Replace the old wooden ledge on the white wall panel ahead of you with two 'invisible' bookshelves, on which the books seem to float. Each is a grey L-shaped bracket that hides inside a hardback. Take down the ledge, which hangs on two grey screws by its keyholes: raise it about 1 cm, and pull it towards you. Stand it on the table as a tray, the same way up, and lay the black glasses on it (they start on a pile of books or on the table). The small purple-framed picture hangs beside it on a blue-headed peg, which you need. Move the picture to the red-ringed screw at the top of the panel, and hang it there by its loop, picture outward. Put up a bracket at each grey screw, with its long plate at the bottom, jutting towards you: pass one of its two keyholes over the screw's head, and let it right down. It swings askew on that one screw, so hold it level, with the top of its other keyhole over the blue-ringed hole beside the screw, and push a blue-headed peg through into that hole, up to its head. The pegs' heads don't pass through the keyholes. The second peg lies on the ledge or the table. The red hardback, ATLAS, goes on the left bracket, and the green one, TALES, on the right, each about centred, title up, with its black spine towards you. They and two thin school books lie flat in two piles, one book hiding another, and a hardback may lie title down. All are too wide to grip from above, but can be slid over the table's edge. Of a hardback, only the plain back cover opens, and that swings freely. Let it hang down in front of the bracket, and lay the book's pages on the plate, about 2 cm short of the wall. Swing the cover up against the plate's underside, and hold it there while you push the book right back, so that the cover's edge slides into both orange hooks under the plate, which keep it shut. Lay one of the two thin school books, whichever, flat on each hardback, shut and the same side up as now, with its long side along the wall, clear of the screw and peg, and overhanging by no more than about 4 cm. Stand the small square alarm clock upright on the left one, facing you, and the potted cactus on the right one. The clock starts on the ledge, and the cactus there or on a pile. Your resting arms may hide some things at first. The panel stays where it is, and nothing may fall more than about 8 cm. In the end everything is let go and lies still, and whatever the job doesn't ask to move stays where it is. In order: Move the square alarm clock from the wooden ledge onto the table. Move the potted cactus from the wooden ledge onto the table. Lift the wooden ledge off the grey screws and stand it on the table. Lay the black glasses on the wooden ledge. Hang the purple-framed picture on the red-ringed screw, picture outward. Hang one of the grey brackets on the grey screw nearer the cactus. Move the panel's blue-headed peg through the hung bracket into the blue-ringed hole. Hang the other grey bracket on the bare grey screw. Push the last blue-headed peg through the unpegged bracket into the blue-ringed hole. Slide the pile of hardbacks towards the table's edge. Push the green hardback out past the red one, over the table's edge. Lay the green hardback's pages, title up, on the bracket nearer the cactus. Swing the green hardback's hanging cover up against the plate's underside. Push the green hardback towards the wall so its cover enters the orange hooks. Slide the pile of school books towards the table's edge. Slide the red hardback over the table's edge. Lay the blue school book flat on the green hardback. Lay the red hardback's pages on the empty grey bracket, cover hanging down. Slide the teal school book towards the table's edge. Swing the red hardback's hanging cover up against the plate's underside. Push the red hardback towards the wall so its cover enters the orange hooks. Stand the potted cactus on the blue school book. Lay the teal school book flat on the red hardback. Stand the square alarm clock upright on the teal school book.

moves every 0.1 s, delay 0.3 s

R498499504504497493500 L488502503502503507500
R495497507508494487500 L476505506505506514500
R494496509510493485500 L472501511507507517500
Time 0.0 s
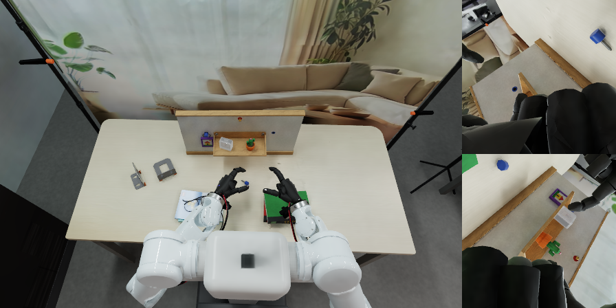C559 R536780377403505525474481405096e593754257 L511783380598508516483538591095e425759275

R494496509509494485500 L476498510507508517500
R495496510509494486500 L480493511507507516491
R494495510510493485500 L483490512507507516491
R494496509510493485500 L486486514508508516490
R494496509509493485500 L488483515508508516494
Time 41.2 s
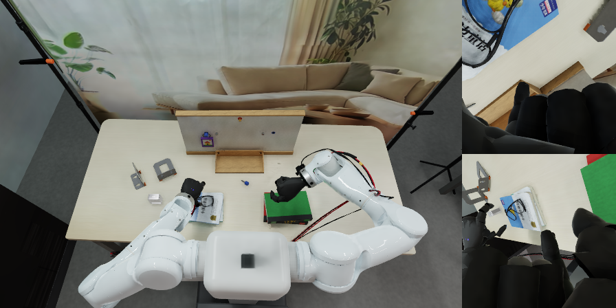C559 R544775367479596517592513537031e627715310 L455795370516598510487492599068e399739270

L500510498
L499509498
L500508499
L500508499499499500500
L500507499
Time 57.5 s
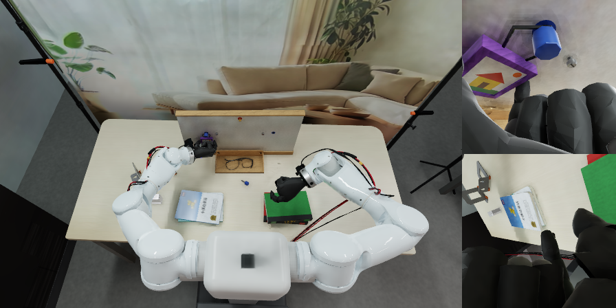C559 R544775367479596517592514537031e627714310 L467785440503538592600500497056e412731329

L500497500
L500497500
L500497500
L500498500
hold
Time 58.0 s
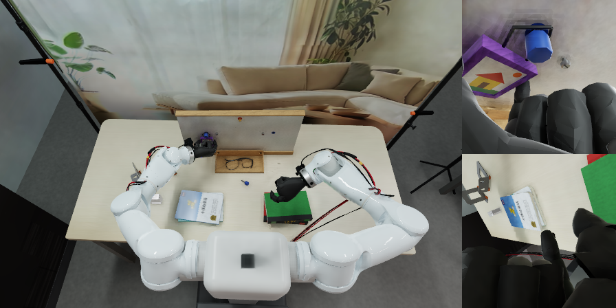C559 R544775367479596517592514537031e627714310 L467783439503538593600500497056e412730329

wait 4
L500499500
L501498500
L501497500
L501497500
L500497501
L500498501
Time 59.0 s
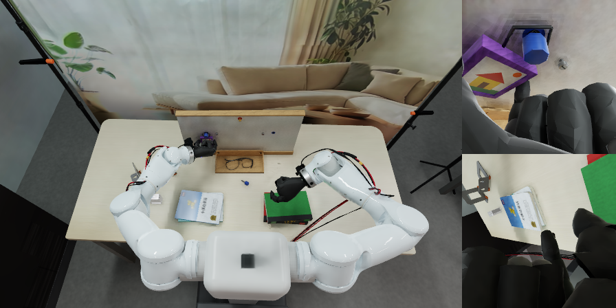C559 R544775367479596517592514537031e627714310 L467782439503538593600500497056e411730329

hold
hold
hold
hold
hold
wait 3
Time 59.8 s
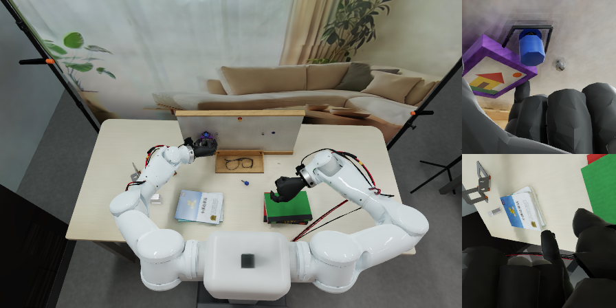C559 R544775367479596517592514537031e627714310 L467782439503538593600500497056e411730329

L500499500
L500498500
L500498500
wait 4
L500500499
L500500498
L500501497
L500502497
L500502496
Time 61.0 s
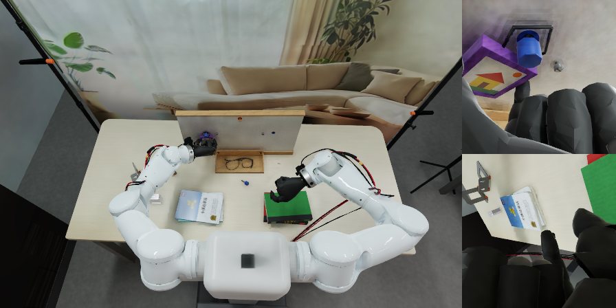C559 R544775367479596517592514537031e627714310 L467781439503538593600500497056e410729328

L500502494
L500502491
L500502490
L502500485
L503499480
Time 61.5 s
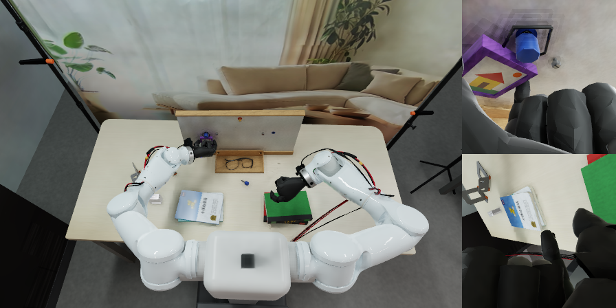C559 R544775367479596517592514537031e627714310 L467781437503537593600500497056e408729327

L523488484498500500500
L541476490497500501500
L552465495498501500500
L550464497498500500500
L549466497497500500500
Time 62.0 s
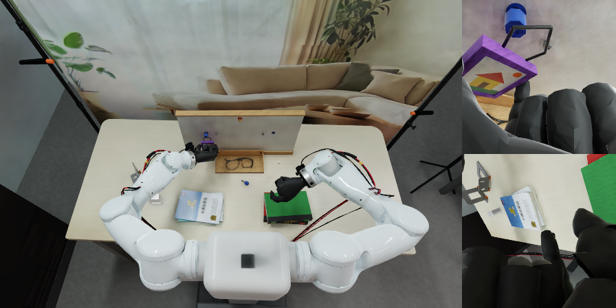C559 R544775367479596517592514537031e627714310 L474777430501541591600501498056e406728324

L549466496497500500500
L548465498498500500500
L548465499498500500500
L529478504
L511490507
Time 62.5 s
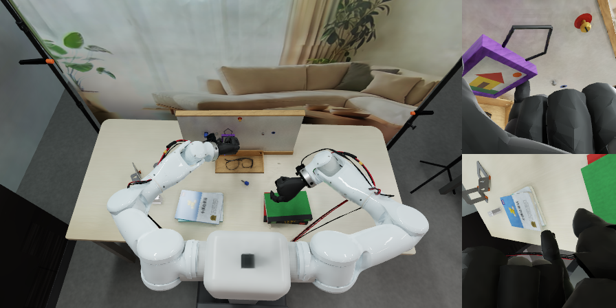C559 R544775367479596517592514537031e627714310 L499761429499547588600502499056e411727331

L499500509
L500500508
L501499508
L501499508
L501500506
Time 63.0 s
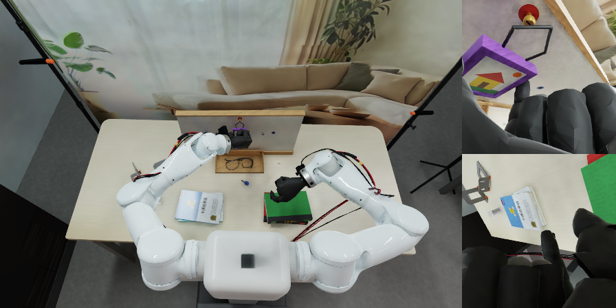C559 R544775367479596517592514537031e627714310 L507754431500548588600502499056e418726337

L500501504
hold
hold
hold
hold
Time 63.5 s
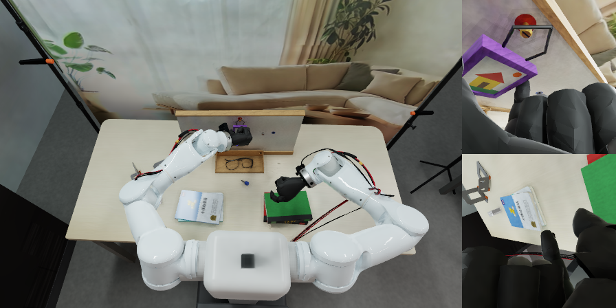C559 R544775367479596517592514537031e627714310 L507754434499548588600502500056e419725338

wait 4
L500501503500501499500
L499501506501502498500
L498501508
L499501508
L500500507
L499501507
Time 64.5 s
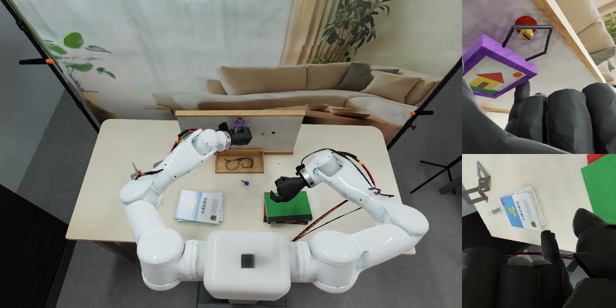C559 R544775367479596517592514537031e627714310 L507754436502547588600501498056e420725339

L499501507
L500501507
L499502504
L499504502
L499506501
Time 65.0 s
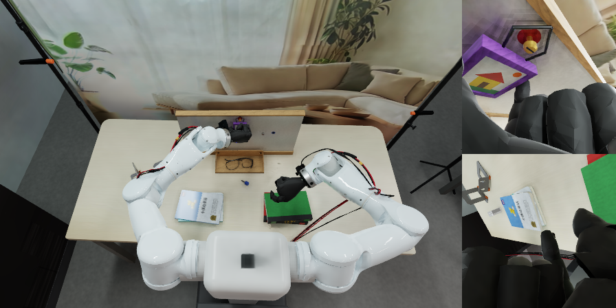C559 R544775367479596517592514537031e627714310 L507755439502547588600501497056e422725340

L498508501
L498509500
L499508500
L500505499
L500503500
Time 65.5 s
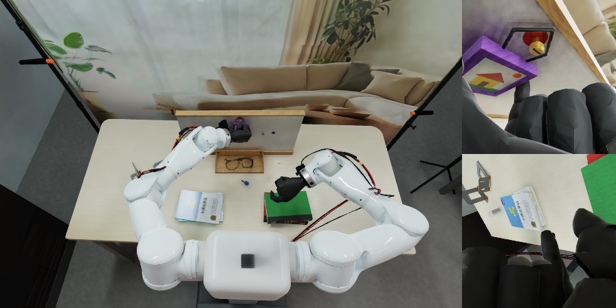C559 R544775367479596517592514537031e627714310 L507757440502546589600501498056e423725340

hold
hold
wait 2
L500499500499500500514
L500497501499500500507
L501495502500500500510
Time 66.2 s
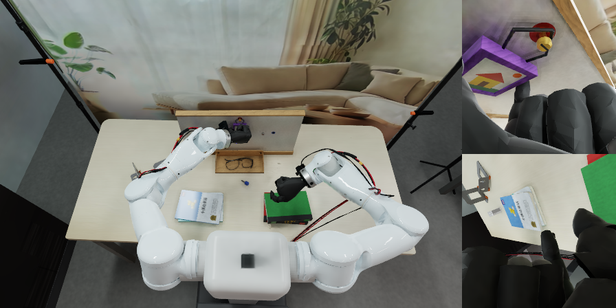C559 R544775367479596517592514537031e627714310 L507758440502547588600501498056e423725340

L501494502500500500510
L500494502500500500515
L500493503500500500512
L500495488500500500506
L500497473
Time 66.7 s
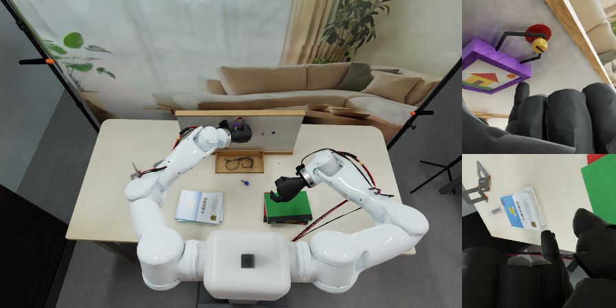C559 R544775367479596517592514537031e627714310 L507756440502547588600501497073e422725340

R488500509502502499500 L495501470498500499500
R476499518505504499500 L490502475497499498500
R469496521507503500500 L486501480498498499500
R481496512504501500500 L493500487
R481496512504502500500 L485502492497498499500
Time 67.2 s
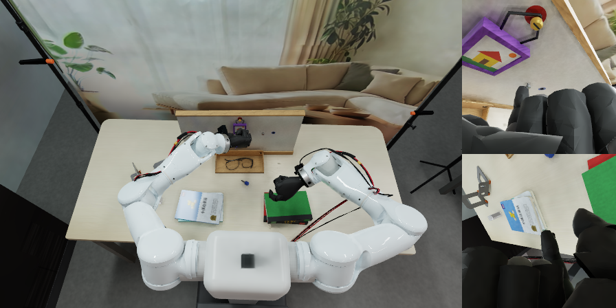C559 R540776371481596521593511534031e626715312 L504756431501549587600500499078e416726336

R475497519506503499500 L472505493495497498500
R469496520507503500500 L465507492494496499500
R481497512504502500500 L482503494497498499500
R482498512504502499500 L482503494497498499496
R476498519506503499500 L473505492495497498500
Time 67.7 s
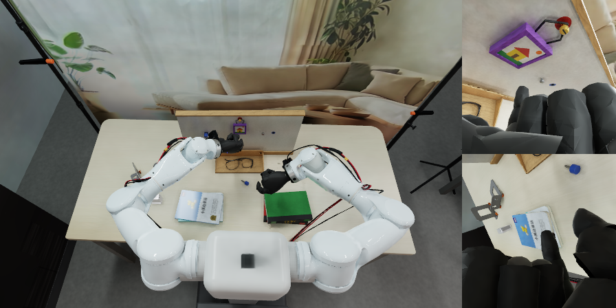C559 R528775380484594531595506530031e620720319 L493759426498554584600499504078e408725329

R469496521507503500500 L465506492494496498500
R482497513504502500500 L482503494497498499500
R482497513504502499500 L482503495497498499493
R477498520506504499500 L474504492495497498493
R469496521506503500500 L465506492494496499500
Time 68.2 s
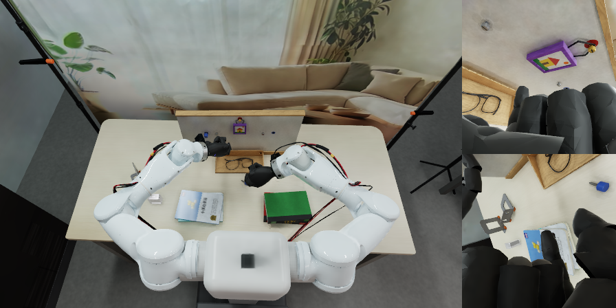C559 R517774387486591539596503526031e613724325 L480762423494560580600498509077e401724323

R482498513503502499500 L482503495497498499500
R482497513504502499500 L481503495497498499493
R476497519506504499500 L473505492495497498493
R469496521507503499500 L465506492494496498500
R482498513504502500500e486498511 L480504496497498499500
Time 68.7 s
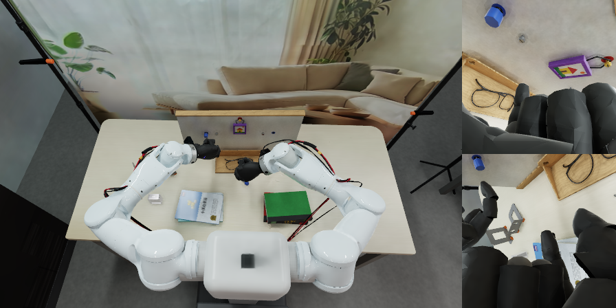C559 R507773396491587548598499520031e605727331 L469765419492567574599496514066e396721317

R482499512504502500500 L479504496497497500493
R477500519506503498500 L472506493495497499493
R469497520506503499500 L465507492494496498500
R482498512504502499500 L479504496496497499500
R483499512504502499500 L479504496497497499493
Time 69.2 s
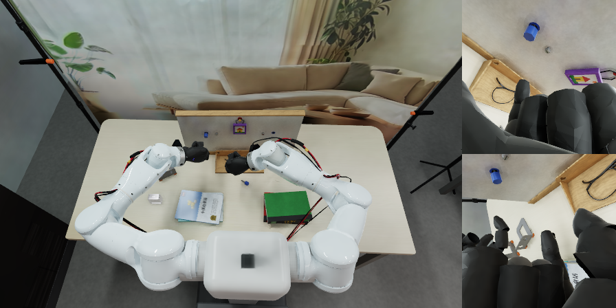C559 R495772405495582557599496514031e596728337 L454768416490573568598496519056e392718312

R476500519505504499500 L472505493495497498493
R469498520506504499500 L463508493494496499500
R482499512504502499500 L479504496497497500500
R482499512504502499500 L479504496497497499493
R476499519506503499500 L472505493495497498493
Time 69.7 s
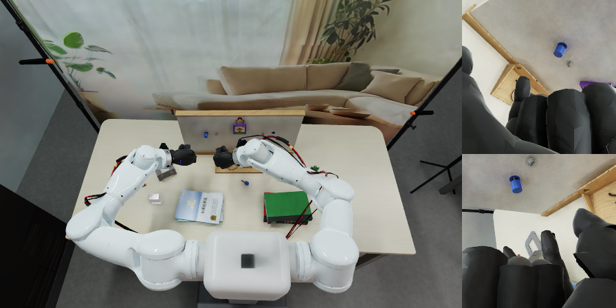C559 R483771414501576565599493507031e583730342 L440771412488579560597495525049e389715307

R468497520506503499500 L462507493494495499500
R483499512504502499500 L478504496496497499500
R486500513503502499500 L479504496496497499494
R484502520504503499500 L472505493495497499494
R478501521505503499500 L463507492494495499500
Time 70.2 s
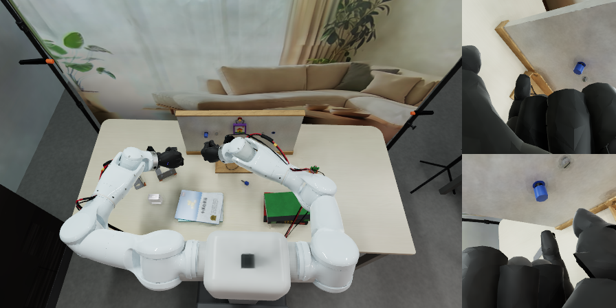C559 R472770421504571571600491503031e570729345 L428774409486583554595496531042e387712304

R488502513503502499500 L478504496497497499500
R496503511 L478504496496497499500
R500506516 L472506493495497498500
R500507519 L463507493494495499500
R501504511 L463507493494495499500
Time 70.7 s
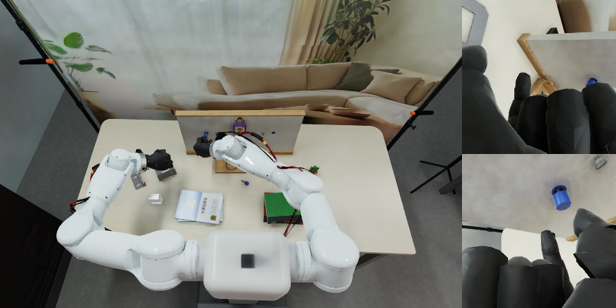C559 R466772429508567574600490499031e560727347 L416777406486588546593496535036e386711302

R501501504 L464507492494495499500
L464507492494495499500
L479504496497497499500
L480505497497497499500
L478507495496498498500
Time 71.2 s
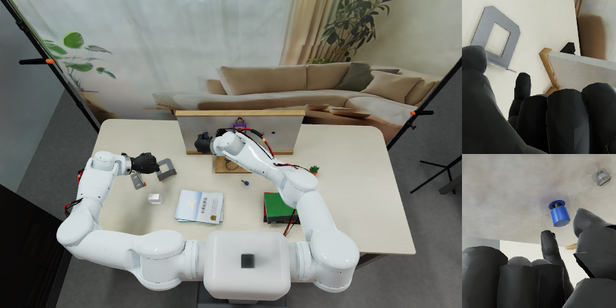C559 R466773434508567574599490498031e556726347 L397781402485592535590498543036e387711303

L473507495496497499500
L478505496497497500500
L487503498498498500500
L494505500
L498508500
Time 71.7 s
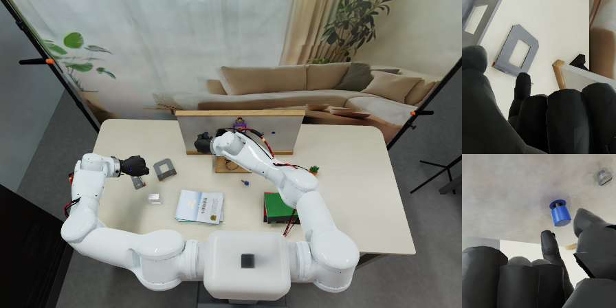C559 R466773434508566574599490498031e556726347 L387784399485595529589500547036e388713306

L498509500
L499508499
L499508499499499499500
L499508499
L499508499
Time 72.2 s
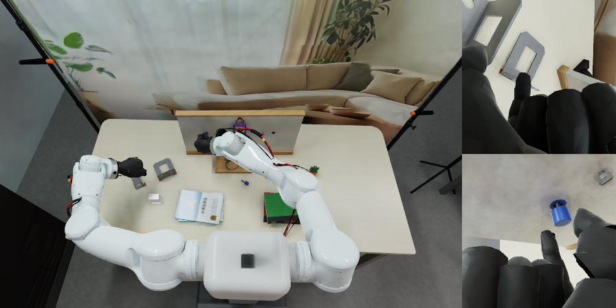C559 R466773434508566574599490498031e556725347 L385788399485595528588500547036e389715308

L499506499
L499503499e500496502
Le499495501
hold
hold
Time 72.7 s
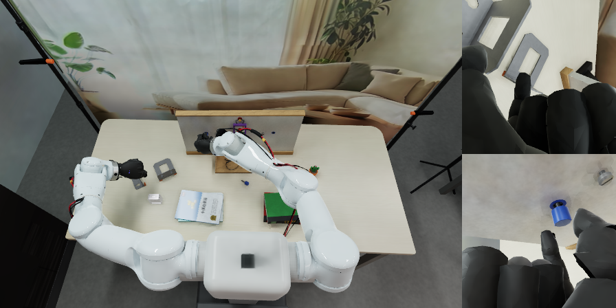C559 R466773434508566574599490498031e556725347 L385791399486595528588499548036e390716309

hold
hold
hold
hold
hold
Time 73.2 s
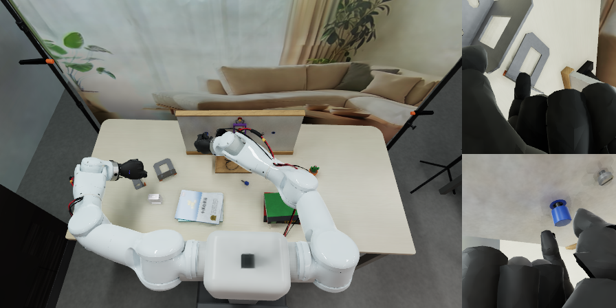C559 R466773434508566574599490498031e556725347 L384791399486595527588500548036e391716310

L498507499
L497512499
L498513498499501500500
L499512497
L500509499
L501508499
L501509498
L500509498
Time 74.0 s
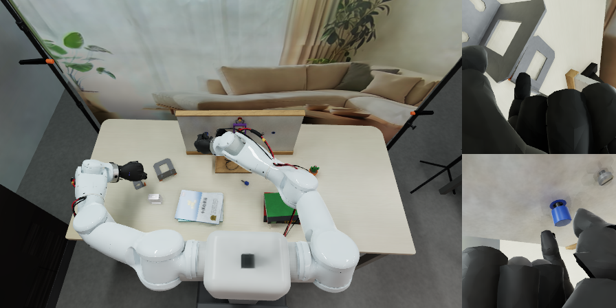C559 R466773434508566574599490498031e556725347 L383796399485595528588500548036e392718312

L501509498
L501506499
L501503499500501500481
L501502499500501500481
L501501499500501500495
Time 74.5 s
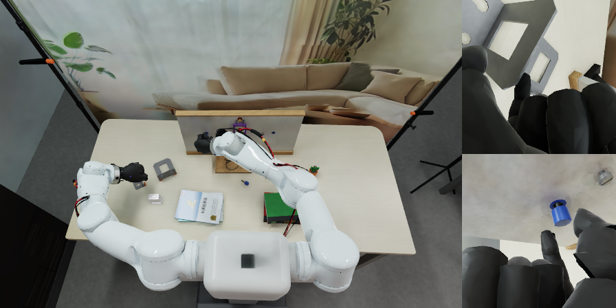C559 R466773434508566574599490498031e556725347 L383799399485595527588500548036e394719314

hold
hold
hold
hold
L501501500500500500484
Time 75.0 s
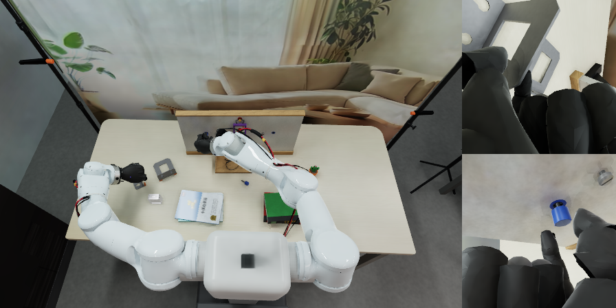C559 R466773434508566574599490498031e556725347 L383799399485595528588500547016e394720314

L500501500500500500484
hold
hold
hold
hold
hold
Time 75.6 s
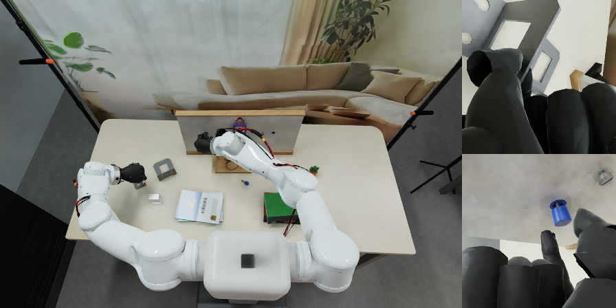C559 R466773434508566574599490498031e555725347 L383799399486595528588500547001e394720314

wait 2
R500504502498500500500
R499507504497499500500
R500507505
R501505506498500500500
R501505506
R500502505
R501503504
R500503506
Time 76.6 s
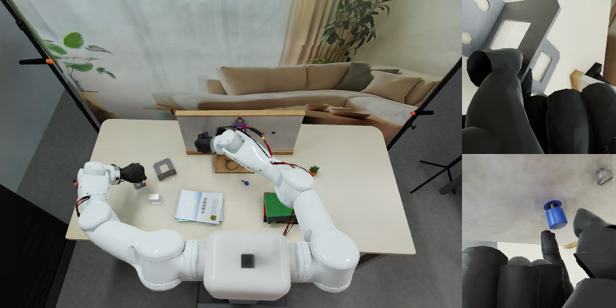C559 R466776436507569572600490500032e552724347 L383799399486595528588500547001e394720314

R501502504500501499484
R501500501500501499484
R500500500500500500495
hold
hold
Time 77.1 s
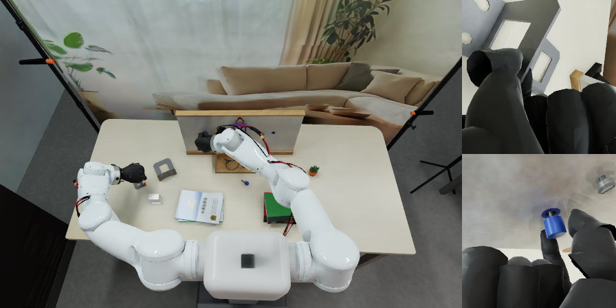C559 R466777438508569572599489499018e549723347 L383799399486595528588500547001e394720314

hold
hold
R500500500500500500481
R500500500500500500481
R500500500500500500490
R500500500500500500490
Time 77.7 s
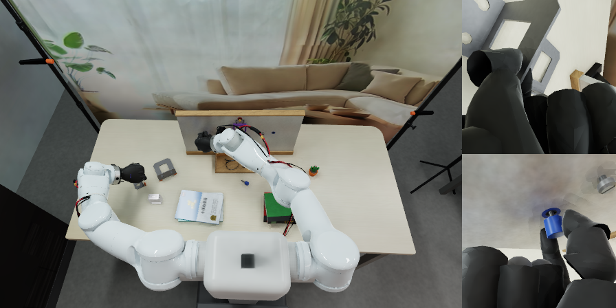C559 R466777438508569572599489500015e550723347 L383799399486595528588500547001e394719314

R500500500500500500490
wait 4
R500500494 L500486500
R500500487 L500471500
R500500484 L510465504501504502500
R500500484 L521466509502507504500
R500501490 L519478507502506503500
R510500492498497500490 L522485507503508505500
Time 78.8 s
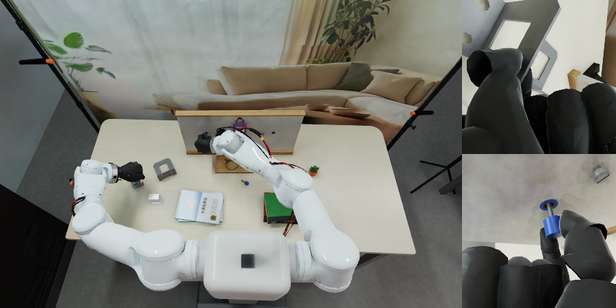C559 R466777434508569572599489499015e554725347 L383792398484595527589502546001e391716311

R522499491498495499490 L529486508503511508500
R523499494499497499490 L530486508503510506500
R525497494498496498490 L527489506503509505500
R530497493497493498490 L527491505503509507500
R537496498498493498490 L531490505503510507500
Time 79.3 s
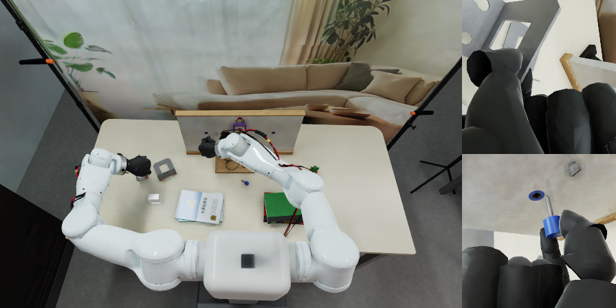C559 R472777430506570571599488504015e564726347 L396784402478592533594511532001e388711308

R536494497498494499490 L532491504503510507500
R536493496498495500490 L532493504504510507500
R535493496497496500490 L533494503504510507500
R535493497496499502490 L534495503504510507500
R534491497497501504490 L535495502504510507500
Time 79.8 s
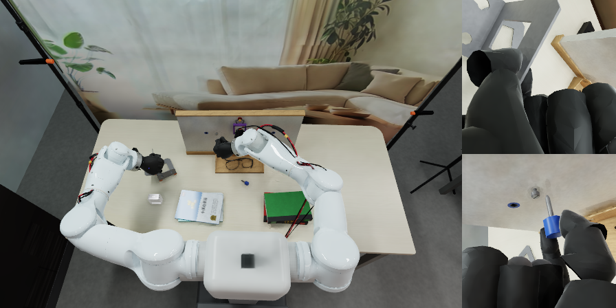C559 R489774427499574568598487516015e579723347 L409781404472586542596523517001e388710308

R535491497497502504490 L534495502504509507500
R535493496497503503490 L535496501504509507500
R535493497498504502490 L536497501504510507500
R534494497498503502490 L535498501504510507500
R534494497499503502490 L535498500504509507500
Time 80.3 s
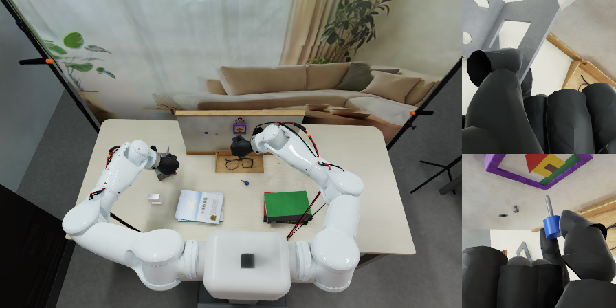C559 R507770425496577563598492516015e594721342 L425780405467579552593536504001e389710311

R536495497500503501490 L535498500504509507500
R535495497500503501490 L535499500504510507500
R535495498500503500490 L535499500504510507500
R535495498500503499490 L536499499504510507500
R534495498 L535499499504509507500
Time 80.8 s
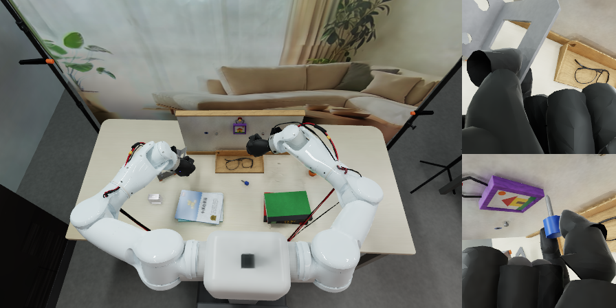C559 R525767424498578562599495510015e606719336 L442780406466570563587549492001e393712317

R534494498501503499490 L534500499504509507500e511493519
R536494499503504499490 L535500499505510507500e512490521
R535494498503503499490 L533500498505510508500
R535496498502503498490 L533500498504510507500
R535494500503503498490 L533500499504510507500
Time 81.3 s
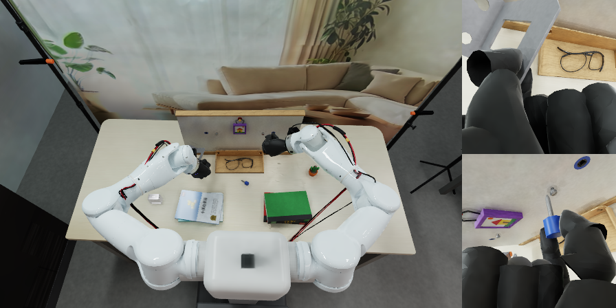C559 R543764424502577564600493505015e615715328 L460781406469560574577562482001e399713326

R535494500503504498490 L531500499504509507500e517487522
R521497500502502498490 L533500498505510507500e519483524
R506500499 L533498500507511509500
L526499499505509506500
L527499499505510506500
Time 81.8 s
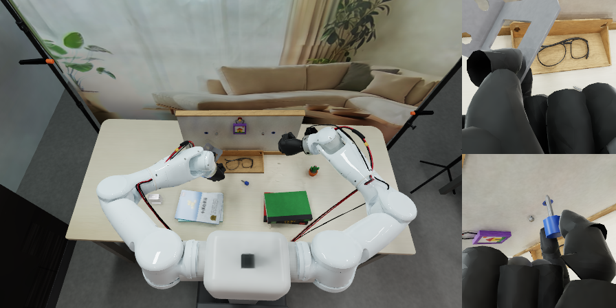C559 R559762424509573567599489499015e621713322 L477782405475549583564573476001e408710336

L531499501507511508500e527482521
L524499500505508505500e522479518
L518497503507508507500
L527498503508511509500
L521498500505508505500
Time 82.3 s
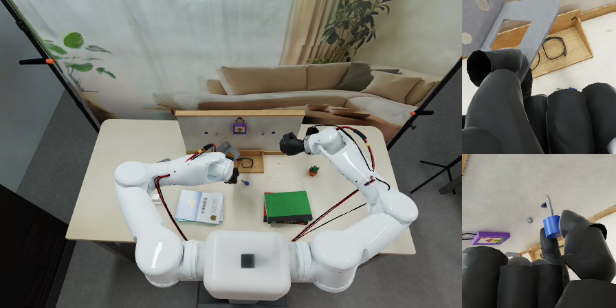C559 R559762423508573568599489500015e622712321 L492782405486538591551582474001e420704346

L517498502505507506500e525481511
L526497503508510509500e537475514
L532495504511513510500
L528497504510512510500
L529498503510512510500e543482506
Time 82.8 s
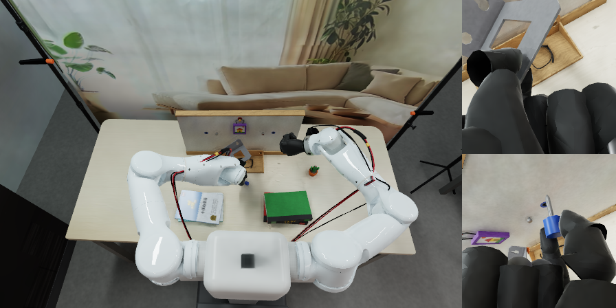C559 R559762423508573567599489500015e622712321 L506781405499525597535591477001e434698352

L529497503510512510500e547479504
L527495506511512511500
L527496505510511511500
L515497503506506506500
L511498507505505505500e527487495
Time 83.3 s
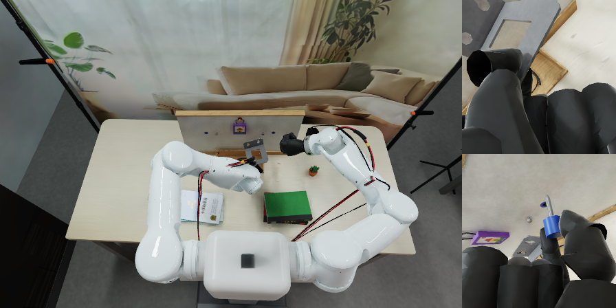C559 R559762423508573567599489500015e622712321 L522780406519508598513598489001e455690355

L513498511506506506500e533485493
L515495511506507506500
L506497509503503503500
L502498509
L500499510e510494496
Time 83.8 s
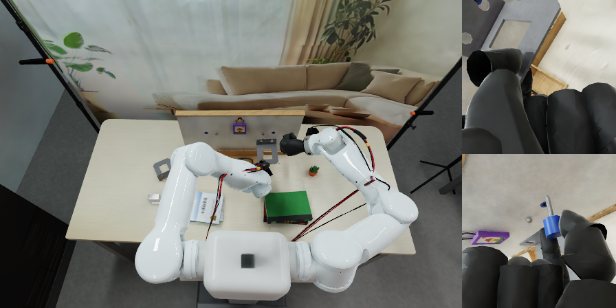C559 R559762423508573567599489500015e622712321 L531779409531502595501600498001e470686353

L499500509e511494496
L499497510
L498498510501500501500
L500499509
L500500508
